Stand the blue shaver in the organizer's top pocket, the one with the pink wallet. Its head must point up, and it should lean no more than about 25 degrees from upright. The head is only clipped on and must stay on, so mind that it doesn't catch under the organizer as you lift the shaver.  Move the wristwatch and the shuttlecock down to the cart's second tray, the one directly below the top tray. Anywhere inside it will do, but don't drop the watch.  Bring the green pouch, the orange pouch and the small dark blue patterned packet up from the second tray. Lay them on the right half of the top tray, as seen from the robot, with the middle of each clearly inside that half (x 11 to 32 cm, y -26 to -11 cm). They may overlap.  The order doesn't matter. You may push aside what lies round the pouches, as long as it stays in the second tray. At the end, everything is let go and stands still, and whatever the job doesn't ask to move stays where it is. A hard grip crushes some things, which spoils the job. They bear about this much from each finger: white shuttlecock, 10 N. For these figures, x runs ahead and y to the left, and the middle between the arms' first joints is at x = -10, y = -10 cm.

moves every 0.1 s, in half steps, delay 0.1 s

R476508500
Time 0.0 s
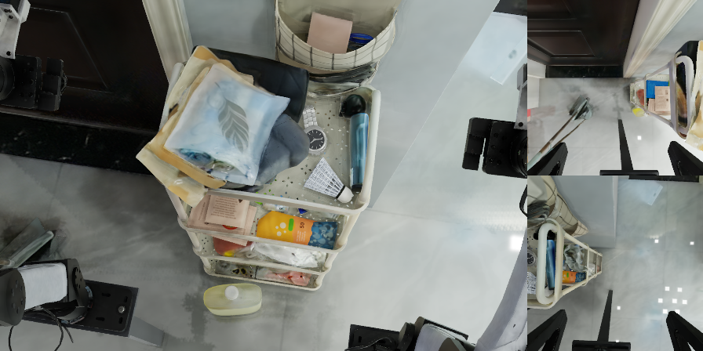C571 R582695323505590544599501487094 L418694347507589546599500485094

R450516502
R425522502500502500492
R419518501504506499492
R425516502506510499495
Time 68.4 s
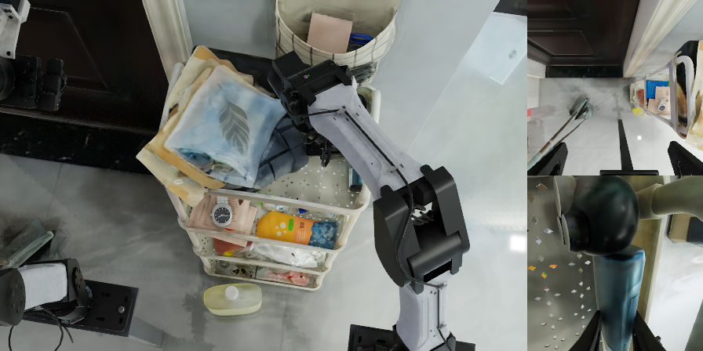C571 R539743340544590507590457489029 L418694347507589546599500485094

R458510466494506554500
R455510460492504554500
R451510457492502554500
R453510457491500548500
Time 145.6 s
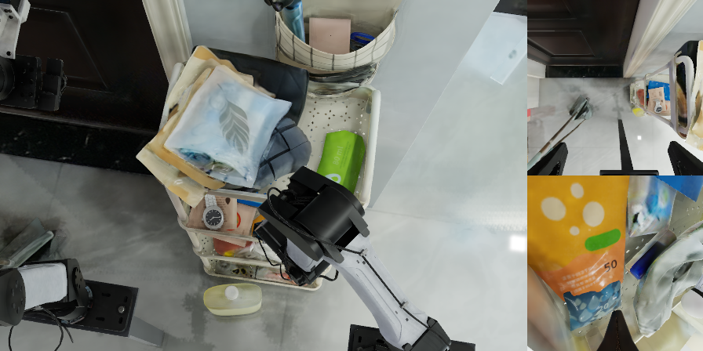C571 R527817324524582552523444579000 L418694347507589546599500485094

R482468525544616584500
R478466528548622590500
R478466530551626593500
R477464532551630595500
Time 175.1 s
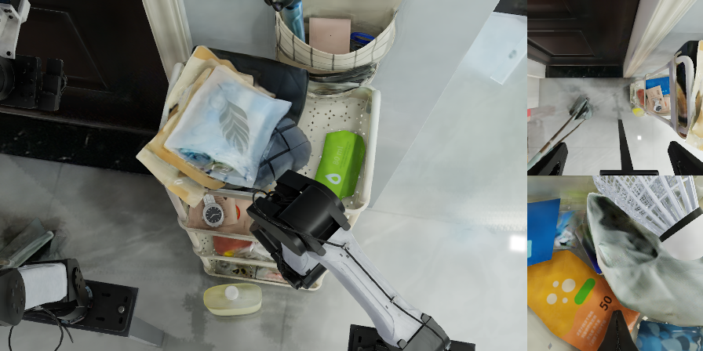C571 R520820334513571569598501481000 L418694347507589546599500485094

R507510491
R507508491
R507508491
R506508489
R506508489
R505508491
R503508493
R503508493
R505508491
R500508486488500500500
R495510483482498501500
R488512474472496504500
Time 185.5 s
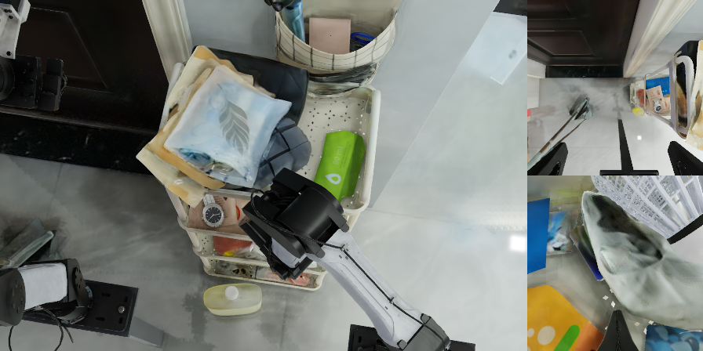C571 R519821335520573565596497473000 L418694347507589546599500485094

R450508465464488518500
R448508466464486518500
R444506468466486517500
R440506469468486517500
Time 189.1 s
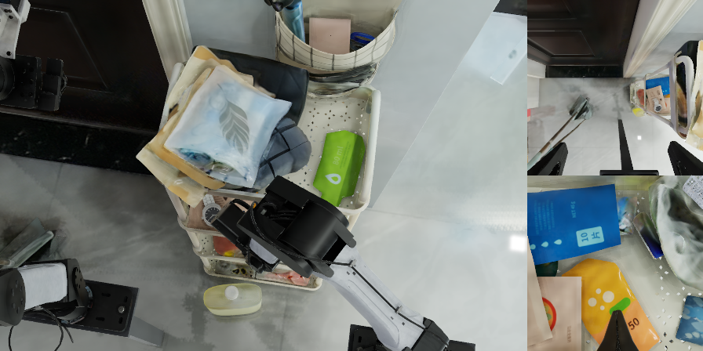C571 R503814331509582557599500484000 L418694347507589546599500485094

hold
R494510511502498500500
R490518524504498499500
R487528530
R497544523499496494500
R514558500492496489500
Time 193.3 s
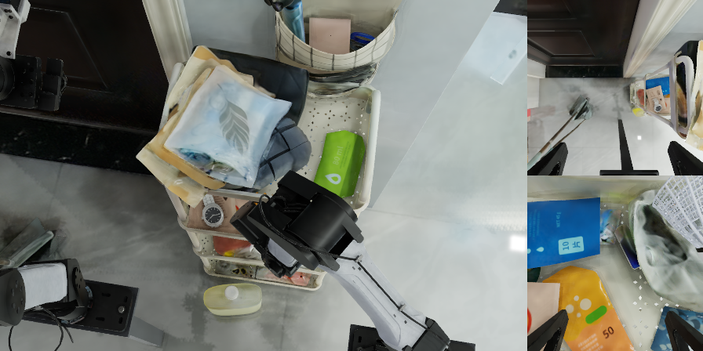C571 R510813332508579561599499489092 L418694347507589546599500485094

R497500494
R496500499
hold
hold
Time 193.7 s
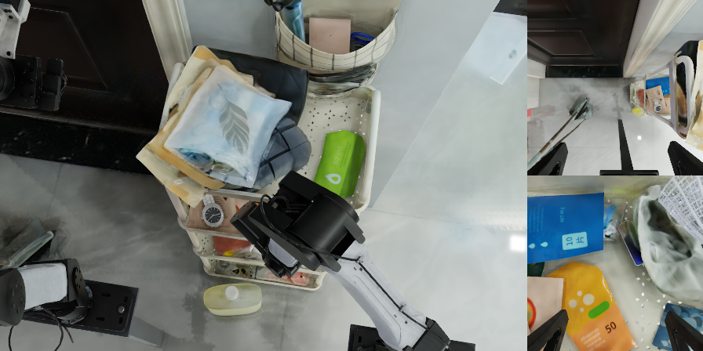C571 R509813332506580559600500490092 L418694347507589546599500485094

hold
R485506508502504498494
R470510517502506498494
R455516525502508500488
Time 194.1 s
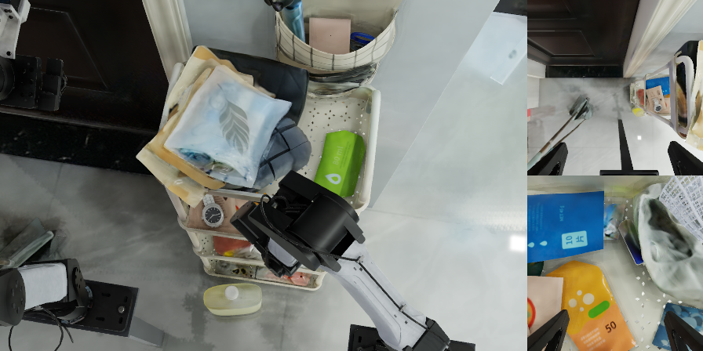C571 R508813332506580559600500490089 L418694347507589546599500485094

R461524520502510498488
R486536500499510492488
R506548489494508489488
R516550487492508489488
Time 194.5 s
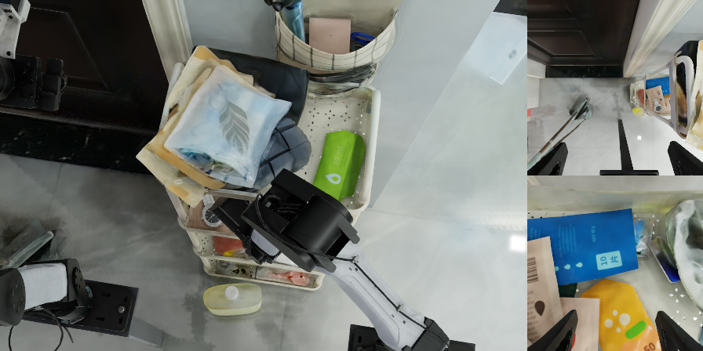C571 R499813338504580561599504488072 L418694347507589546599500485094

R513546492493506491488
R513540492495506493488
R513538490495504495488
R514538488495502495488
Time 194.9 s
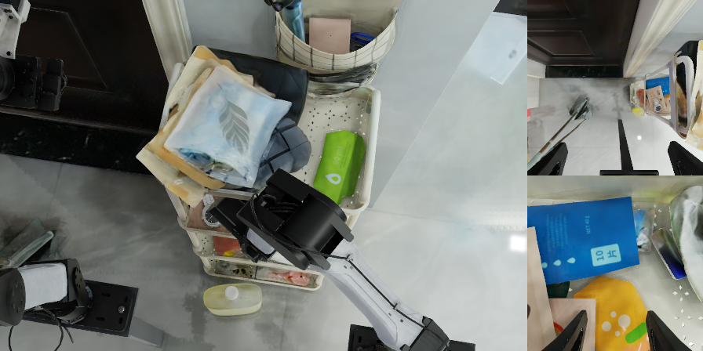C571 R500816338507581558599502487054 L418694347507589546599500485094

R514540486495502495488
R512540484493502495488
R512538484493502495488
R513536482493502495488
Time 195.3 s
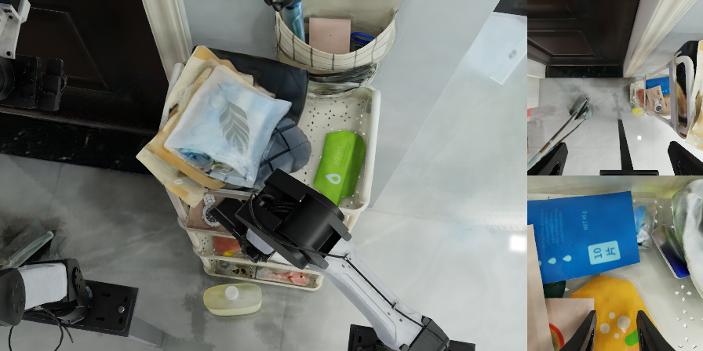C571 R500818338507581558599501486037 L418694347507589546599500485094

R514534484495502495488
R510528486495502497488
R510526488497502496488
R508526489497502496488
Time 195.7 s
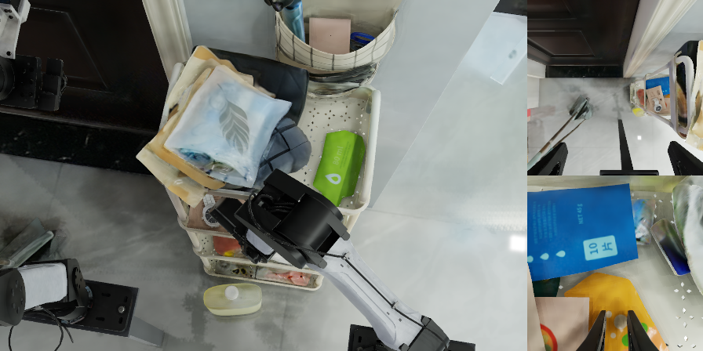C571 R500819337508582557599500486019 L418694347507589546599500485094

R509522491498502498491
R509516493498502498493
R513516490497502496495
R512514488495500495500
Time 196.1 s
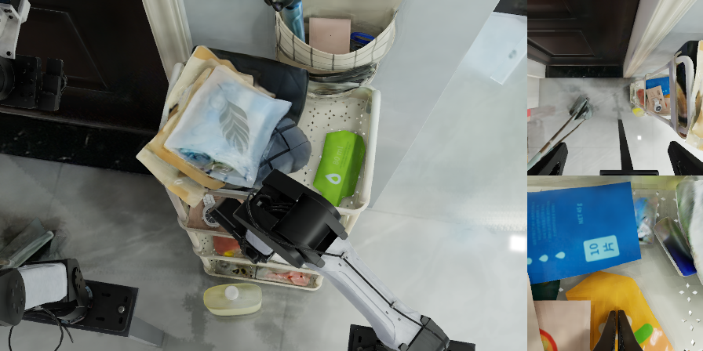C571 R500820338507581558599501485002 L418694347507589546599500485094

R514514488495500495500
R514512486493500495500
R514512486493500495500
R514512486493500495500
R514512486493498495500
R514512486493498495500
R512512486493498495500
R520512489499500492500
R529512491502500490500
R536514496506500487500
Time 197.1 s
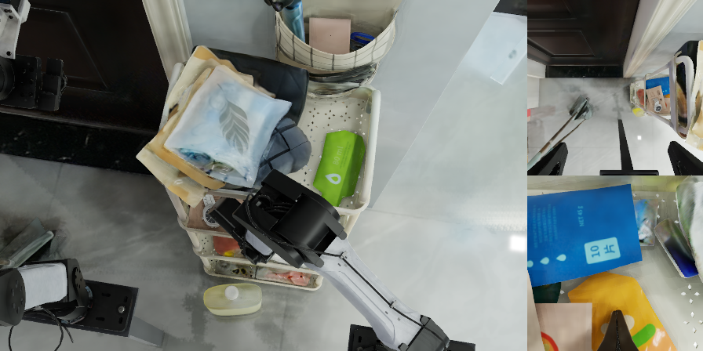C571 R500820338508580559599502485000 L418694347507589546599500485094

R542514499510500486500
R547514501512502486500
R549514500514502488500
R547514501514502488500
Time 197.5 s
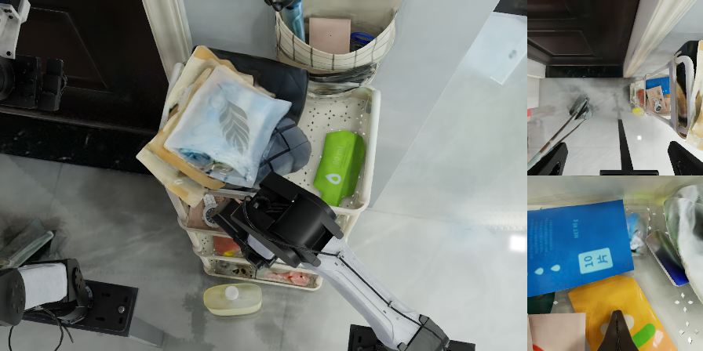C571 R502820340510574566599501483000 L418694347507589546599500485094

R544514499512502488500
R538514496506500489500
R531514491498500490500
R526514488493498491500
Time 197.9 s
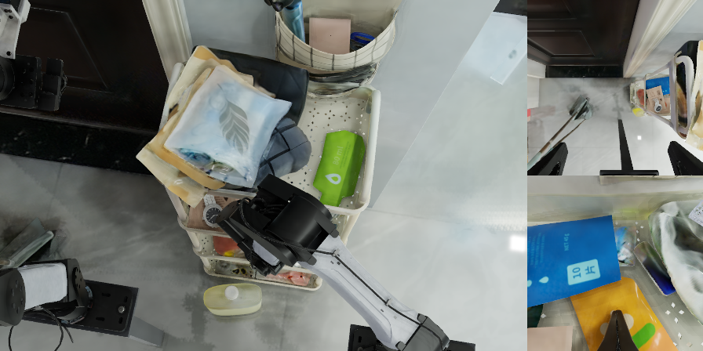C571 R505820342513567573598502481000 L418694347507589546599500485094

R526516486490498489500
R517502489493498493500
R509490493495496497500
R506474489491496497505
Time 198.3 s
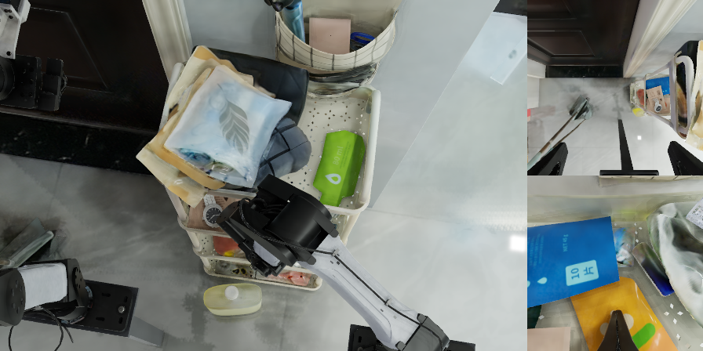C571 R505820342513566574598502481000 L418694347507589546599500485094

R501458484488496500505
R501458478482494503540
R491456483485492508540
R479456495490492514540
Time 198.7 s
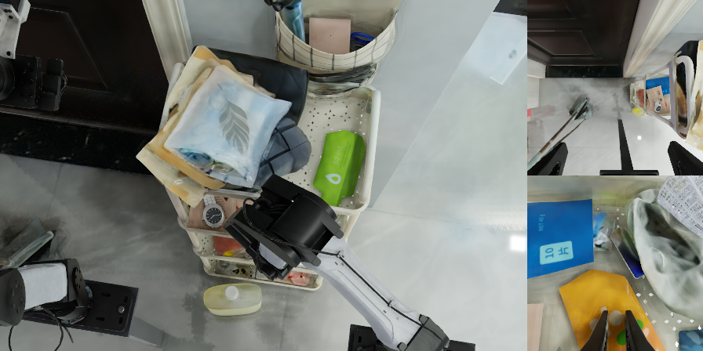C571 R511819335517572567598493483028 L418694347507589546599500485094

R468456503495492517520
R462454506497490517511
R459456506499488516536
R459456506499488516535
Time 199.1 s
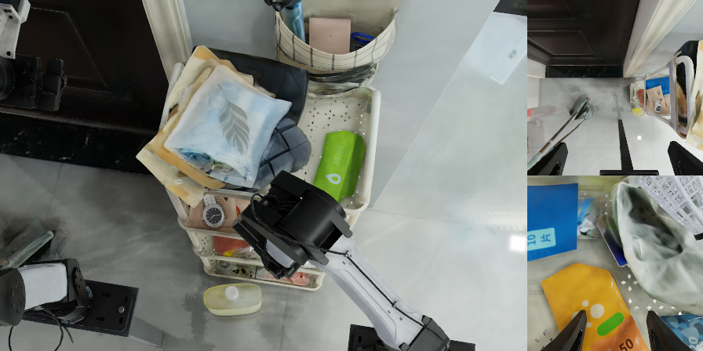C571 R514819332515578561598493484065 L418694347507589546599500485094

R461458508500488516520
R461462512500488514500
R462462516504490514500
R459462521506492513500
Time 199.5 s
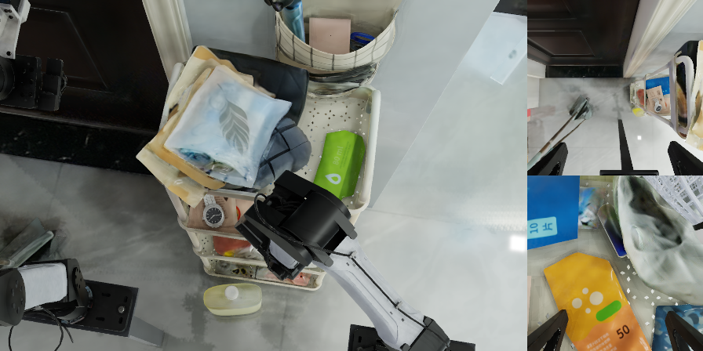C571 R514818330512581558599495486092 L418694347507589546599500485094

R461462522508492511500
R461460524508492511500
R461460522508492511500
R465464524510494511500
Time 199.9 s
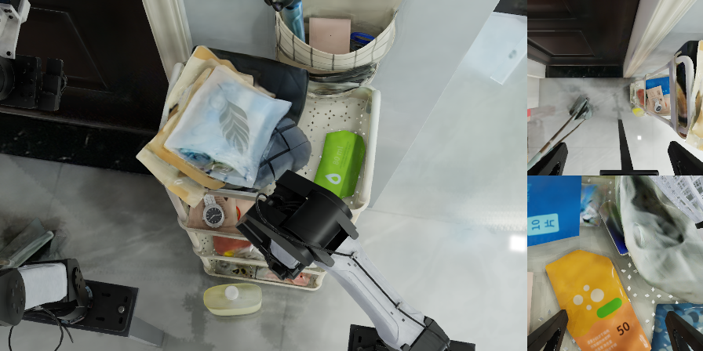C571 R514818329511582556599495488092 L418694347507589546599500485094

R469470523510498511500
R477478520509500509500
R482484517509502507500
R488490512507502505500
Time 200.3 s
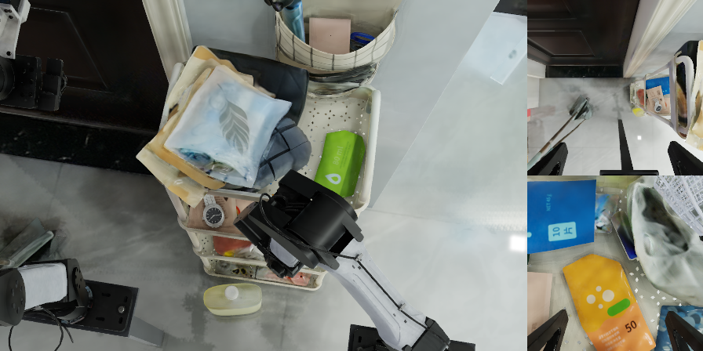C571 R511815330507582557600497491093 L418694347507589546599500485094

R492492511507502503500
R495494509505504503500
R497496509
R499496506
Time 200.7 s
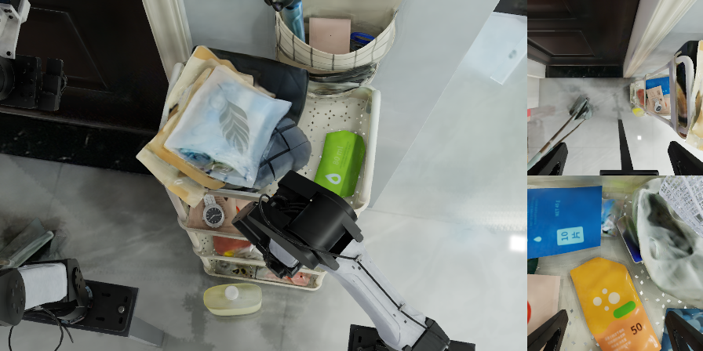C571 R510814331506581559600499491093 L418694347507589546599500485094

R501498504
R504498501
R504498501
hold
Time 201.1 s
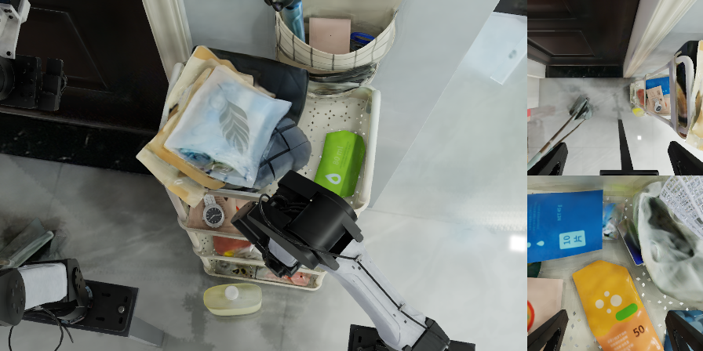C571 R509814332506580559600500490093 L418694347507589546599500485094

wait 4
R504502497
hold
R502516500
R500528502498502500500
R500528502
R504540497
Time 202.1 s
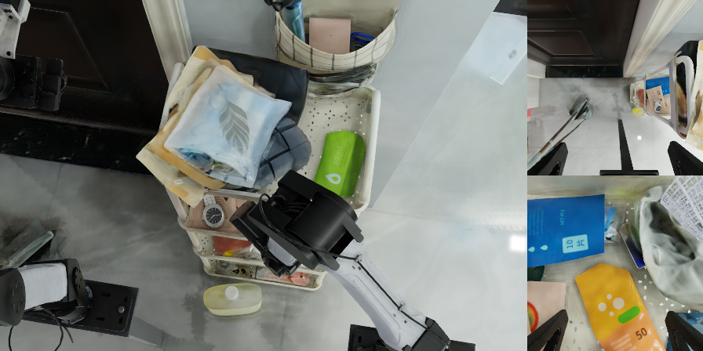C571 R508813333505579560599501489093 L418694347507589546599500485094

R511546490491502497500
R513548490491502497500
R512544488491500497500
R514544486490500498500
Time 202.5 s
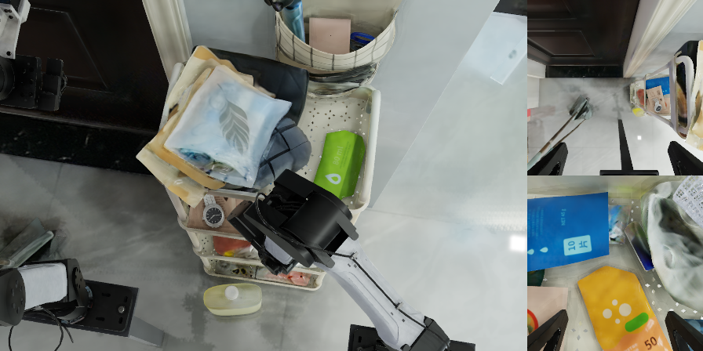C571 R507816334505579560599502489093 L418694347507589546599500485094

R516544483490500498500
R516544483490500498500
R515544481488498498500
R513542482490498498500
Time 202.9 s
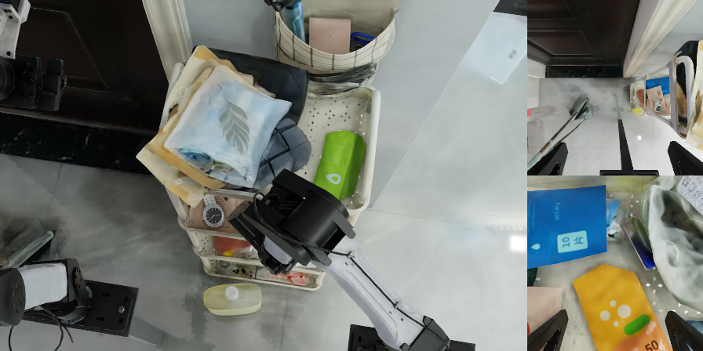C571 R508818334506580560599501488093 L418694347507589546599500485094

R513536482490498498500
R512532484490498498500
R510530484492498499500
R510530484492498499500
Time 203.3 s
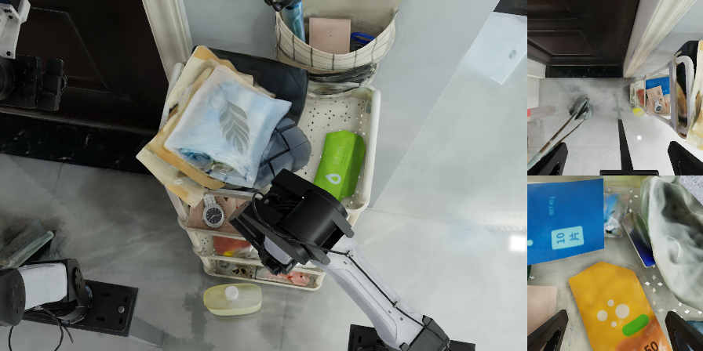C571 R508819334507580559599500488093 L418694347507589546599500485094

R512530484492498499500
R510526486492498499500
R508520487491498497500
R508516485493498495500
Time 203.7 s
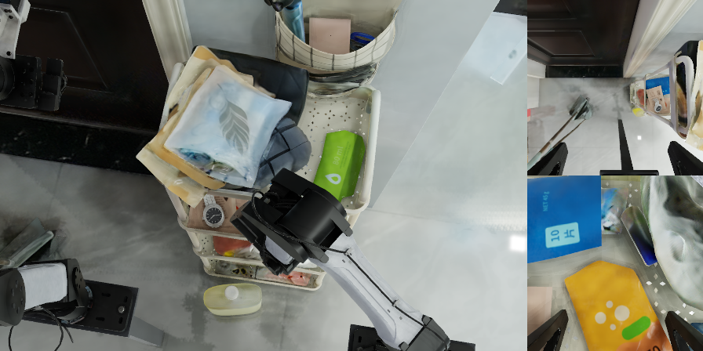C571 R508821334505581558599502487093 L418694347507589546599500485094

R510514484493496495500
R512512484493498495500
R512510486493498495500
R510510484495498495500
R508510487495498495500
R510508488495498495500
R508508489495498497500
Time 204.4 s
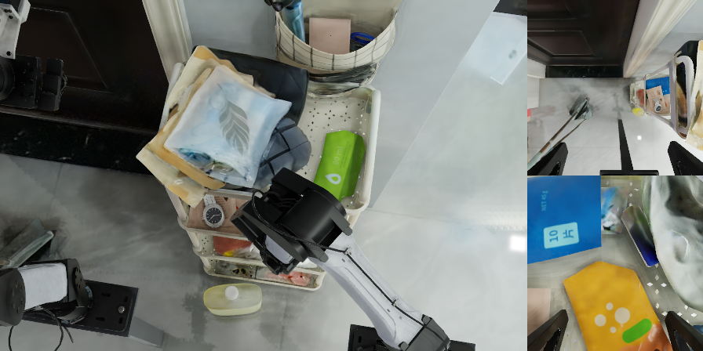C571 R508822334505581558599502488093 L418694347507589546599500485094

R508508489495498497500
R509508491
R505506493
R505506491
R505506491
R505506493
R505506493
R505506493
R505506493
R505506493
R505506493
R505506493
R505506493496500499494
R505506493496500499494
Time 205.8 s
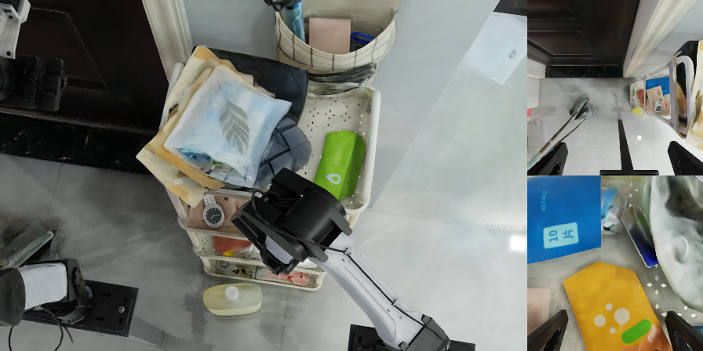C571 R509822334506581559599502488092 L418694347507589546599500485094

R505506493496500499495
R505506491
R505506491
R507506491
R507506491495500497494
R507506493495500497494
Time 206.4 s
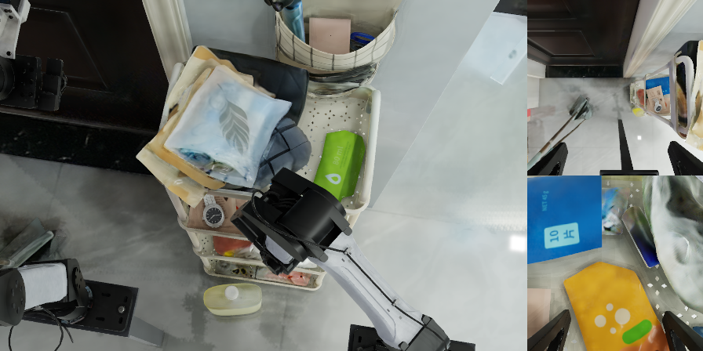C571 R508822334505581559599502488086 L418694347507589546599500485094

R505506493496500499488
R507506493495500497488
R507506493495500497488
R505506491496502499488
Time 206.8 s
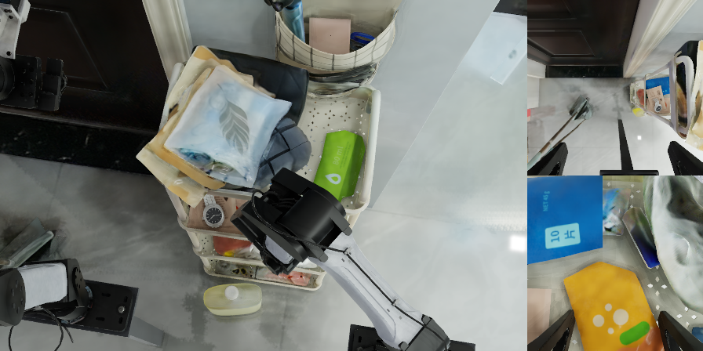C571 R508822334505581559599501489078 L418694347507589546599500485094

R507506491496502499488
R507506491496502499488
R507506491496502501488
R506506489496504501488
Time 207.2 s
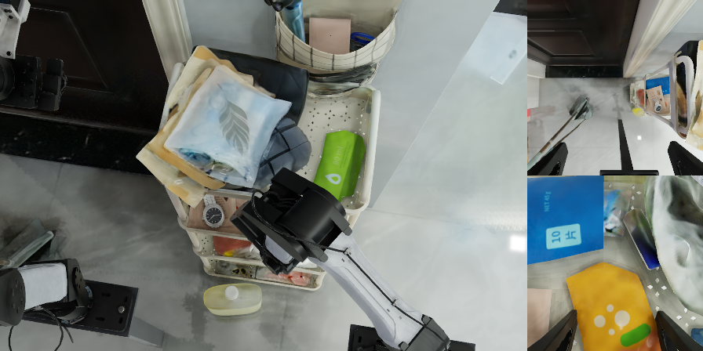C571 R508821334506580559599501490073 L418694347507589546599500485094

R506508489496504501488
R506508489496504501494
R506496497500504502494
R507486505506504501494
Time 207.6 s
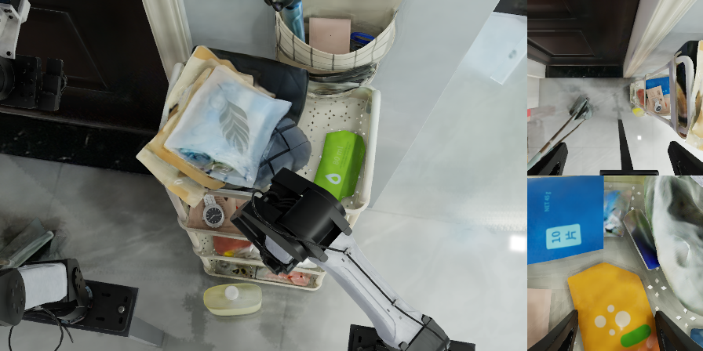C571 R508821334506580559599500490072 L418694347507589546599500485094

R507470507510504500504
R509454509516504500500
R503432508518506501500
R491410507522506501500
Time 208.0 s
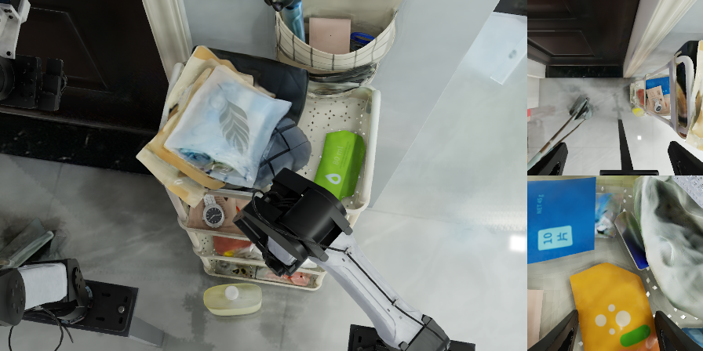C571 R511820334508579561599499488071 L418694347507589546599500485094

R479400509523506503500
R471400511525506502500
R470420515521506507500
R465428536526510512504
